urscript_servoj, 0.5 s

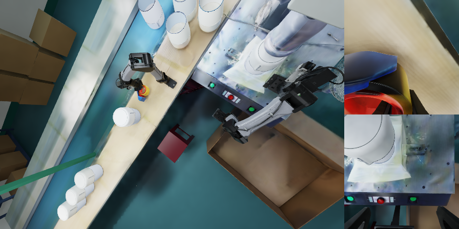R joints -13 77 97 -85 -5 -12, 275 -354 273, 43 1 -90, 1 -100 0, 92. L joints 139 85 53 -60 1 2, -175 459 37, 2 -2 -100, 69 73 0, 24. Camera -46 -136 969, -18 21 -96, 55 -78 -28
servoj([-0.2252, 1.3497, 1.7003, -1.4759, -0.0943, -0.2170]) # right
rq_move(0) # right
servoj([2.4208, 1.4773, 0.9312, -1.0400, 0.0125, 0.0350]) # left
rq_move(188) # left

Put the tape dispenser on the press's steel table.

servoj([2.4180, 1.4433, 0.9656, -1.0953, 0.0140, 0.0408]) # left
rq_move(232) # left
